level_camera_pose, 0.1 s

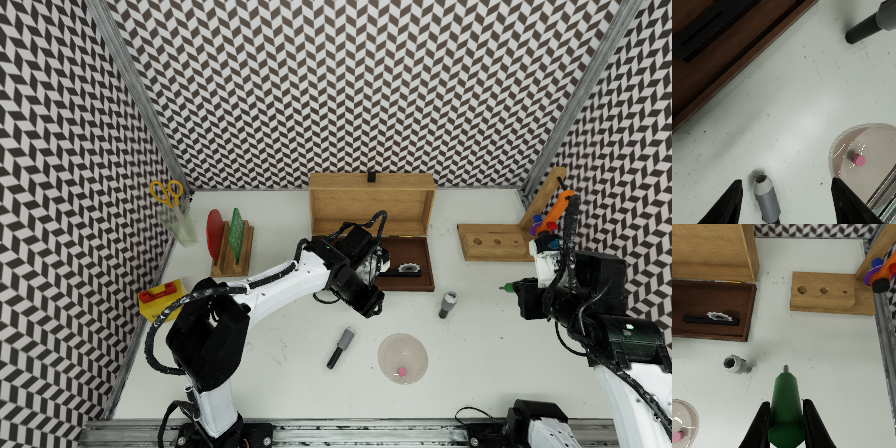R 364 636 354, -6 70 71, 100 0 8, 22. L 61 773 389, 40 91 6, 68 -26 -68, 64. Camera 879, -1 77 63, 100 2 0
R591659339494570571600500508022 L515693347540591506568474432064

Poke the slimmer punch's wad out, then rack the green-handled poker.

R591659339494570571600500508000 L506700341508600498583492445065
